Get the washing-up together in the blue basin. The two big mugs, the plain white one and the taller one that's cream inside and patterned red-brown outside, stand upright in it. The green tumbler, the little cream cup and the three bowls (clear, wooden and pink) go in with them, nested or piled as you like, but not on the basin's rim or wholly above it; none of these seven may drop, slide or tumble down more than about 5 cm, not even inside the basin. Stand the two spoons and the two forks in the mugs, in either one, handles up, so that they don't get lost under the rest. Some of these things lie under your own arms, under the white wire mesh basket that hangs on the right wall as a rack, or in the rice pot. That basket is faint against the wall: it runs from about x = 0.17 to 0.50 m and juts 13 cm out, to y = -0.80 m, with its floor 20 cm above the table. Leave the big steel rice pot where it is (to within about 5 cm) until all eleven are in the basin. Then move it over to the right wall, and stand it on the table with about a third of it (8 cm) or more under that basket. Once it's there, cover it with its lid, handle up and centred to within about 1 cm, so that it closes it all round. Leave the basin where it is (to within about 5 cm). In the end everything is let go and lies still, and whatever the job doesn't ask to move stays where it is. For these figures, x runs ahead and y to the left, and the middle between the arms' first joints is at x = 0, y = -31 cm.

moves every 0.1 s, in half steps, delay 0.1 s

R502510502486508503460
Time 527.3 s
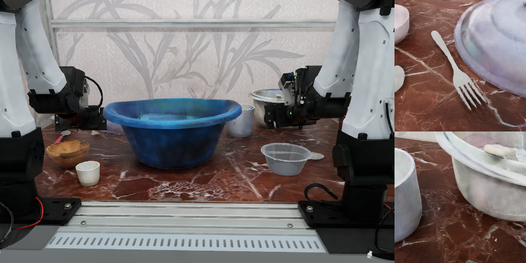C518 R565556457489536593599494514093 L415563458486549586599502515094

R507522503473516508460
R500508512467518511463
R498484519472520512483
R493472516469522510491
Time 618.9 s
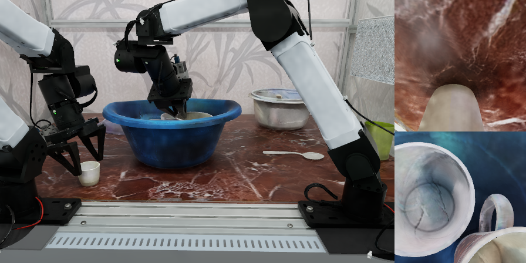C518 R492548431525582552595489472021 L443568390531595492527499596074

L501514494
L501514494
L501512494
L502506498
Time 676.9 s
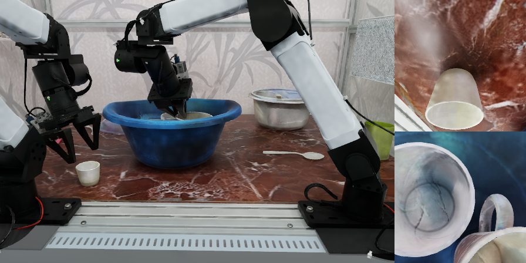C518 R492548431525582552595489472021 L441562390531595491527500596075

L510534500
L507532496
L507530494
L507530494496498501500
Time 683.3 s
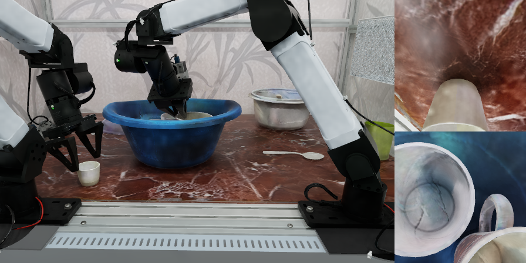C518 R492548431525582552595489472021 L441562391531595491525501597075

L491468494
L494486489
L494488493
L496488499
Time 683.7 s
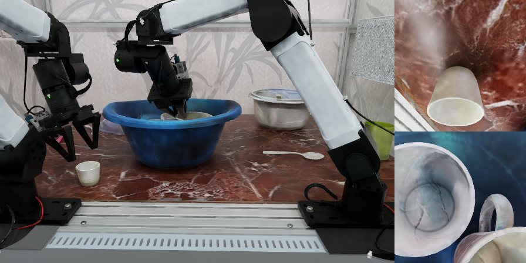C518 R492548431525582552595489472021 L441560390531595489526503597075

L496488501
L498490502
L501492504
L500496502
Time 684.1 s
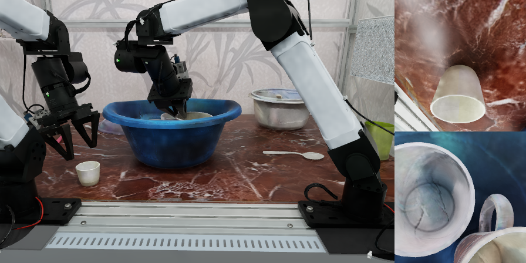C518 R492548431525582552595489472021 L440559390531595489527503596075

hold
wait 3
L505518503504498499500
L511532504
L513542503
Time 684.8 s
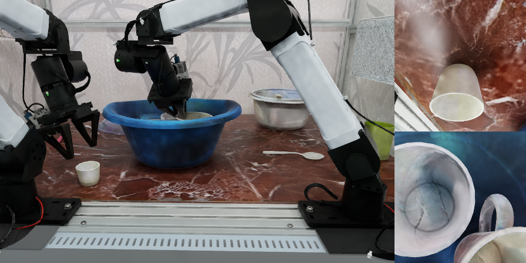C518 R492548431525582552595489472021 L440559391531595491527500596075

L513540502502496500500
L511536502
L508534500
L508532498498496500500
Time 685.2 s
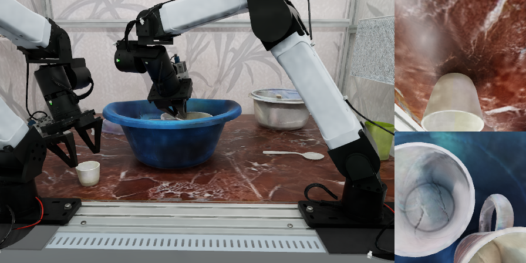C518 R492548431525582552595489472021 L442564390531595492527500596075

L507530496
L507530496
L507532493
L505528493496498501500
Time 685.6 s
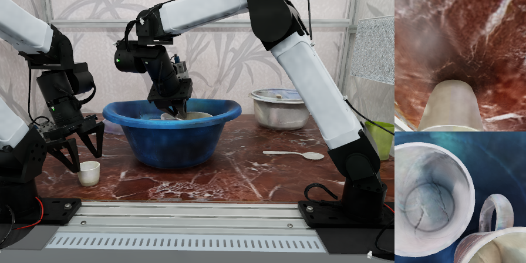C518 R492548431525582552595489472021 L443567390531595492527499596075

L503522495
L503516495
L503514493
L503514493
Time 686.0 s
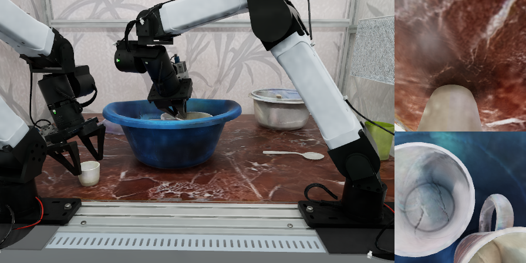C518 R492548431525582552595489472021 L443567391531595492527499596075

L501514494
L501512494
L499508496
hold
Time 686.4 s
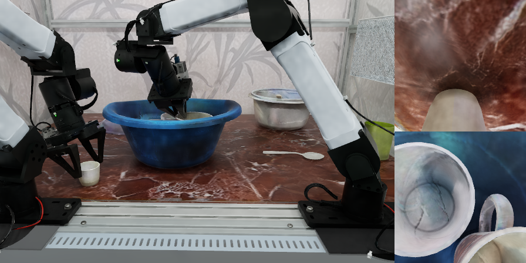C518 R492548431525582552595489472021 L443569390531595491526501597075

hold
hold
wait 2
L493476495498502500500
L484454493496504501500
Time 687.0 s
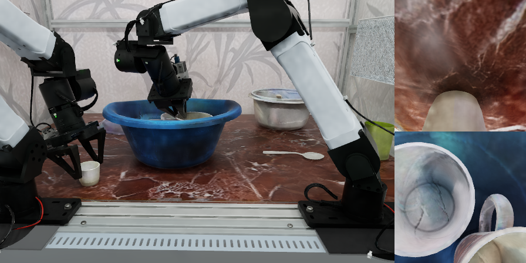C518 R492548431525582552595489472021 L443569389531595491526501597075

L482434500498504500500
L482424510502502500500
L486446503
L491468494
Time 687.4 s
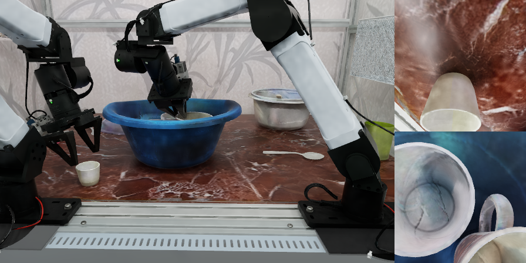C518 R492548431525582552595489472021 L441560392531595492524500597075

L496486489
L497488495
L498488498
L498488500
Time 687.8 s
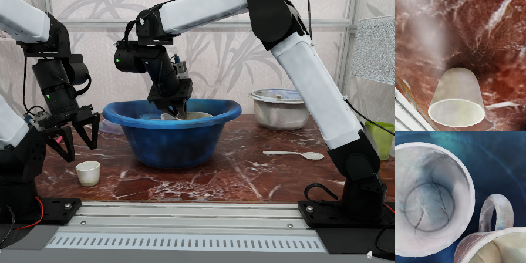C518 R492548431525582552595489472021 L440560390531595489526503597075

L498488502
L499490504
L500496502
hold
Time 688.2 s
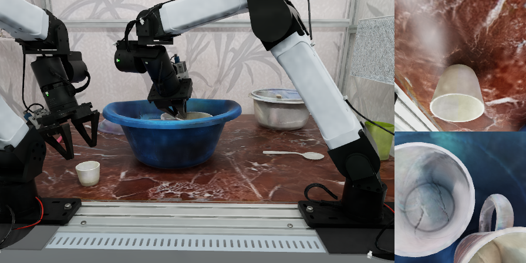C518 R492548431525582552595489472021 L440558390531595490527502596075

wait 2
L507518503502498500500
L511532504
L513542503
L513540503502496500500
L511536504
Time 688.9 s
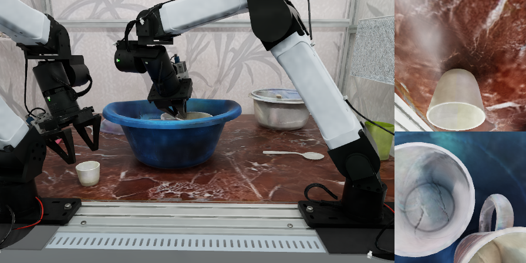C518 R492548431525582552595489472021 L441562390531595491527501596075

L509532502
L508530498
L506528499498496500500
L505528497
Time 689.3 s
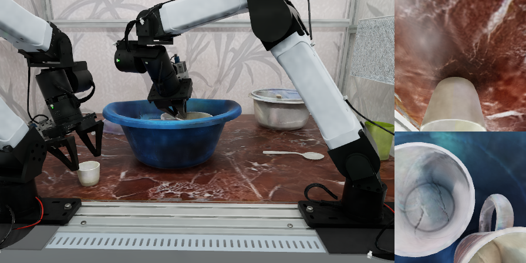C518 R492548431525582552595489472021 L442565390531595492527500596075

L505530497
L505526495
L505520497
L504516497
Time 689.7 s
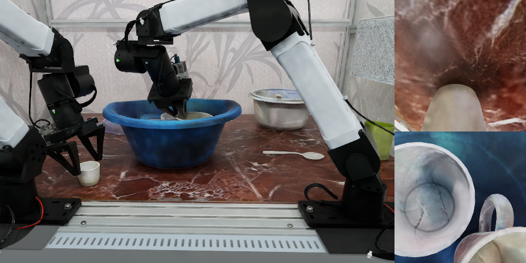C518 R492548431525582552595489472021 L443567390531595492527500596075

L502514498
L501514494
L501514494
L501512494
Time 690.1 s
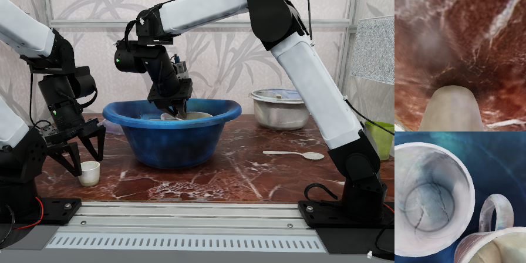C518 R492548431525582552595489472021 L443568390531595492526500597075

L502506498
hold
hold
hold
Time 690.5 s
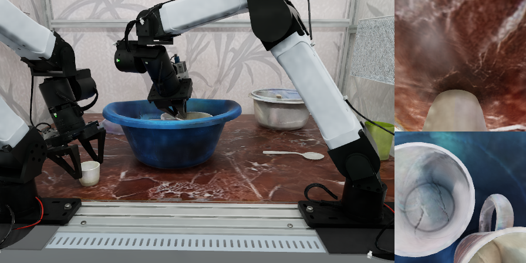C518 R492548431525582552595489472021 L443569390531595491525501597075

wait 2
L491478496498504500500
L482454493496506501500
L480434500498504500500
L482424510
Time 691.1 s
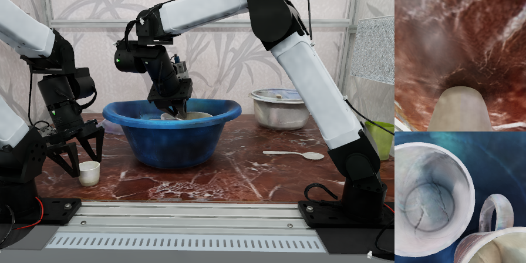C518 R492548431525582552595489472021 L442565390531595490525502597075

L486446503
L491470494
L494486489
L496490493
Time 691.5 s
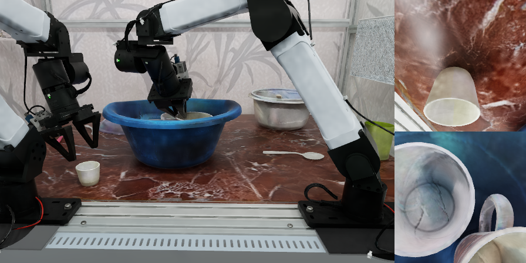C518 R492548431525582552595489472021 L441560391531595490526502597075

L498490498
L498490500
L498490502
L499492504
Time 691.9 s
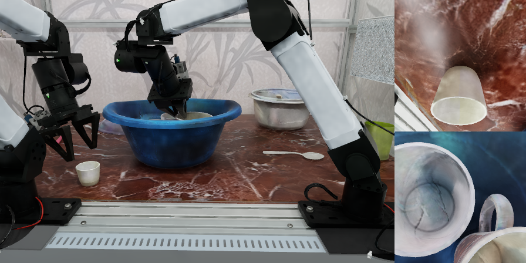C518 R492548431525582552595489472021 L440559390531595489527503596075

L498494502
hold
hold
hold
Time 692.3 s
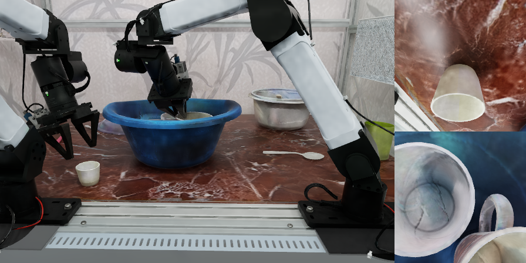C518 R492548431525582552595489472021 L440558390531595489527502596075

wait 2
L507518503502498500500
L511532504504496499500
L513542505
L513542502
L511536504
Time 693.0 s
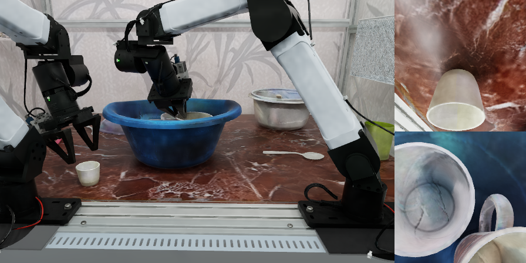C518 R492548431525582552595489472021 L441562390531595491527501596075

L511532502
L507532496
L507532494498498500500
L507532493
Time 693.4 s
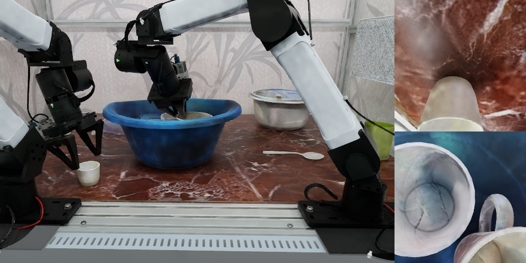C518 R492548431525582552595489472021 L442565391531595492527499596075

L507530494
L507526494
L505522495
L503518495
